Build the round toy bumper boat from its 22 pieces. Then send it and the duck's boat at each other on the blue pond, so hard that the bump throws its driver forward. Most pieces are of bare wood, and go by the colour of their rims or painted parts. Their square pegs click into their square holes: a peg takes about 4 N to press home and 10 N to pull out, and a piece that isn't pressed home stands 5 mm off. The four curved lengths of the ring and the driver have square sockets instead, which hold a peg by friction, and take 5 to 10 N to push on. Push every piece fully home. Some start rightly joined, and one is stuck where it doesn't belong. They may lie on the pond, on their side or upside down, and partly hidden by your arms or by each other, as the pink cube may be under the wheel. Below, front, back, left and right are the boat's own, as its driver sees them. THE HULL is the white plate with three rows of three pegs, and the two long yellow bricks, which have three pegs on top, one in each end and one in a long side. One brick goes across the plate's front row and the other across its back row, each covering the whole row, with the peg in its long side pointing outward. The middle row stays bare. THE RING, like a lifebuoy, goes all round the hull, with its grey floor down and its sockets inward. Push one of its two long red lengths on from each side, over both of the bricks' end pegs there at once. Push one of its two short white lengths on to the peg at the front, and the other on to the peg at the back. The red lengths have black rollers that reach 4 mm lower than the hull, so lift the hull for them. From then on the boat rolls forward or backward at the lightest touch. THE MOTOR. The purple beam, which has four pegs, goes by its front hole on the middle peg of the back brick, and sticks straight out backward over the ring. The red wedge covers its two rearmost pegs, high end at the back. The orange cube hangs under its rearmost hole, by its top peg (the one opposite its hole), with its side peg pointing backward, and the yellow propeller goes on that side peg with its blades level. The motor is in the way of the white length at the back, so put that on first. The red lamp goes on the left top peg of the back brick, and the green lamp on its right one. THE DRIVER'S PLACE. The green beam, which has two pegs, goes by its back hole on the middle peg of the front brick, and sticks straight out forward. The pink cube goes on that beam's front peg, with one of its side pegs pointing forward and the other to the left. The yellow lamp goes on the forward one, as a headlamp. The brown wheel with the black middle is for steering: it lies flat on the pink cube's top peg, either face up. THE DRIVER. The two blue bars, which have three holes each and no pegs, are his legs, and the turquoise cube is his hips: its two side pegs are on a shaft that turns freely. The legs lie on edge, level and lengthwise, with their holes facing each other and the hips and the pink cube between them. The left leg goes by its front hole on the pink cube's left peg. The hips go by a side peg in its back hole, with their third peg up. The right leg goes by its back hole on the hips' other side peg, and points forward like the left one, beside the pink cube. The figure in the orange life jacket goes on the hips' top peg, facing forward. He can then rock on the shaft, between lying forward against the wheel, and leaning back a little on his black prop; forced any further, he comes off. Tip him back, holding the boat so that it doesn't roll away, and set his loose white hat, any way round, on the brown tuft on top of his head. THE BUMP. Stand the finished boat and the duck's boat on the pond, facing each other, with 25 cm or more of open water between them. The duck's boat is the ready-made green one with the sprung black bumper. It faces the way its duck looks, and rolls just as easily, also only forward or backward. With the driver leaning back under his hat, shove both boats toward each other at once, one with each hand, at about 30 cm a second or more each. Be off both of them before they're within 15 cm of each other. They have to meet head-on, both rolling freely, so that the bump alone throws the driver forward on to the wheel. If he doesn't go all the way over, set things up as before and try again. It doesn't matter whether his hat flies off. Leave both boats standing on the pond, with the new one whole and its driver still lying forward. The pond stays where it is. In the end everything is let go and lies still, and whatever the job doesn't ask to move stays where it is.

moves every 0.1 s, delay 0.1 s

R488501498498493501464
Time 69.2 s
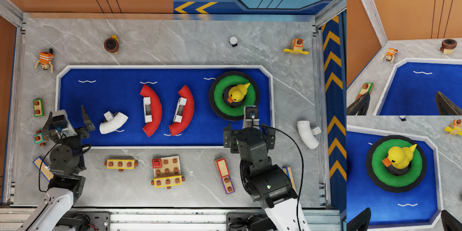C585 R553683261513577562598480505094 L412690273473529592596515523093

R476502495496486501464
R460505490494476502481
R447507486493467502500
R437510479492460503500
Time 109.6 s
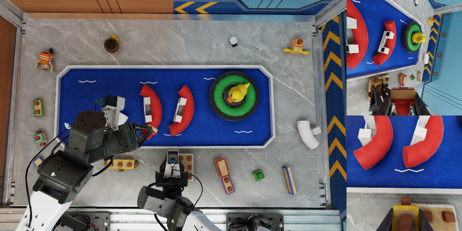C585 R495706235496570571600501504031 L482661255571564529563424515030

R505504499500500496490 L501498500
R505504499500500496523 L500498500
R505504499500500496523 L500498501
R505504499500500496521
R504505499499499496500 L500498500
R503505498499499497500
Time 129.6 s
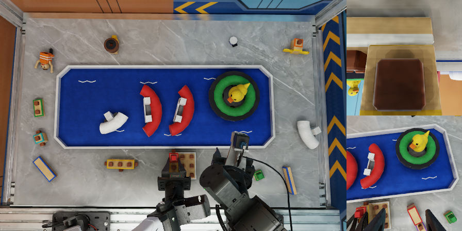C585 R534667242507580559600498491053 L497701234497564577400501496030

L482542477480504510490
L482542476479504510490
L482542477479503510490
L482542477480503510490
L485534481483503508490
L489526485487502506490
L492519490491502505490
L495511494495501503490
L497508496496501502490
L499504498498500501490
L498505498
L498505498
L498505497497501501490
L498506497497501502490
L498506497497501501490
L498505497497501501490
L498506497497501502490
L498506497497501502490
L498505497497501501490
L498506497497501502490
L498506497497501501490
L498506497497501501490
L498505497497501501490
L498506497497501502490
L498506497497501502490
L498506497497501501490
L498506497497501501490
L498506497497501502490
L498505497497501501490
L498505497497501501490
L498506497497501502490
L498506497497501502490
L498506497497501501490
L498506497497501501490
L498506497497501502490
L499503498498501501490
L500500498499501500490
L501498498
L501496498500501500490
L501497499500501500523
L501497499500500500523
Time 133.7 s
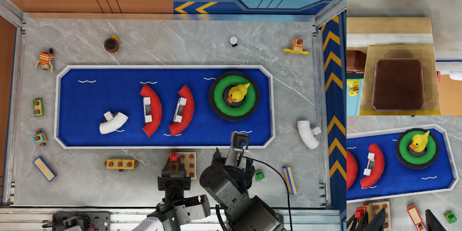C585 R534667242507580559600498491053 L497701234497564577400501496031

L500497500500500500521
L500497499
L500497500
L500497499
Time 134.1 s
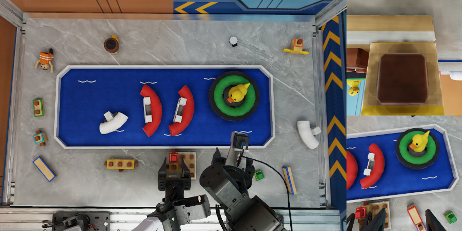C585 R534667242507580559600498491053 L497701234498564577400501496052

L500497500
L501488493500500499500
L502479486
L498465489497497497500
L491452495494493496500
L472447507487484491505
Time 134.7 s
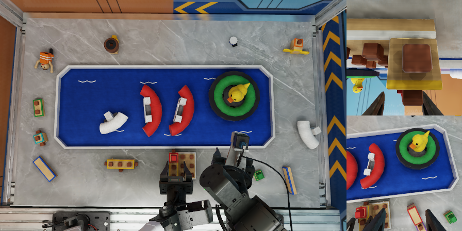C585 R534667242507580559600498491053 L499695231499565576400504495052

L454451515480477488505
L437469514474470486500
L432484506470467484500
L434501492468466482500
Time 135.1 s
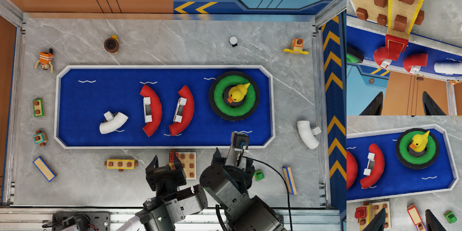C585 R534667242507580559600498491053 L484683240492579561408517465056

L438509483467465481500
L446513477469464478500
L451516473469463477500
L461518472471462475500
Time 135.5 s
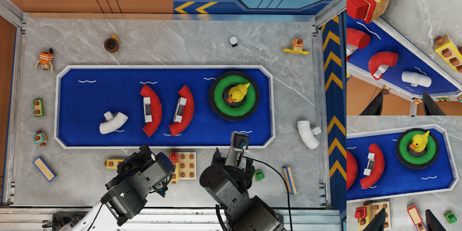C585 R534667242507580559600498491053 L465687239491594534433519428056

L470517473473461473500
L478520472475462472500
L483521471477463472500
L490520474480467475500
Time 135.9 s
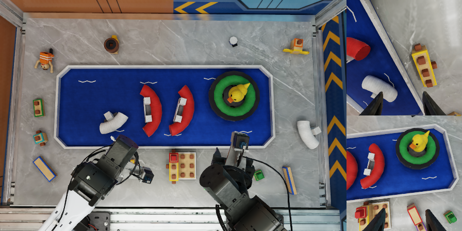C585 R534667242507580559600498491053 L453695233505599509473510404056

L496519478483472477500
L504517484488481482500
L508518488492488487500
L511507492496495491500
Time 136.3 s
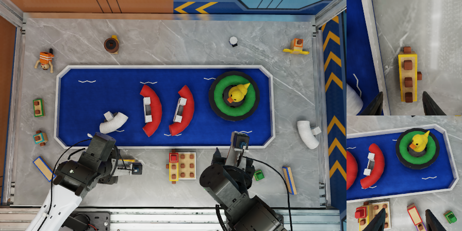C585 R534667242507580559600498491053 L450703227519598498498498400056

L510499495499499494500
L507496496499500496500
L505496495498500497500
L504496494498501497500
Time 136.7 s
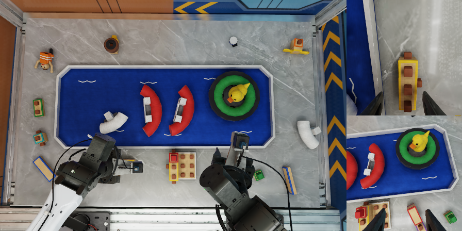C585 R534667242507580559600498491053 L451704228521598499500499400056

L504496494498501497500
L504496494498501497500
L504496494498501497500
L504496494498501497500
L503496494498501498500
L503496494
L502497495
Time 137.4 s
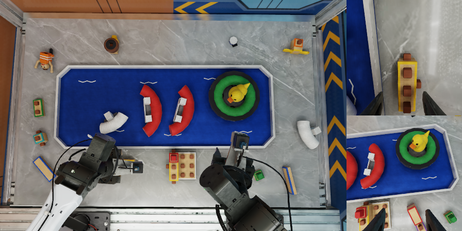C585 R534667242507580559600498491053 L452704227523597498500498400056

L501497496
L501497496
L501497496
L500497496
L500497496
L500497496
L501497496
L500497496
L500497497
L501497497
L501497498
